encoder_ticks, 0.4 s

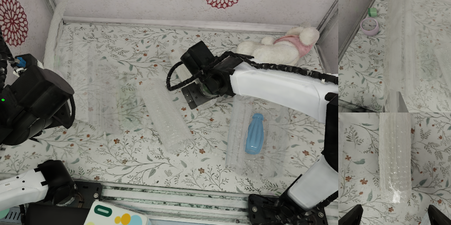R joints 43 98 68 -37 19 9, 321 -73 115, 51 1 -86, 45 -86 26, 88. L joints -46 39 57 -84 -36 -57, 151 290 242, 67 17 -73, 30 -95 5, 5. Camera -121 3 692, 52 4 -85, 8 -100 0
2539,3163,2826,1622,2268,2148,88,1521,2493,2696,1096,1635,1399,5

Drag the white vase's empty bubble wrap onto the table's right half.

2549,2983,2551,1881,2191,2195,88,1521,2493,2696,1096,1635,1399,0
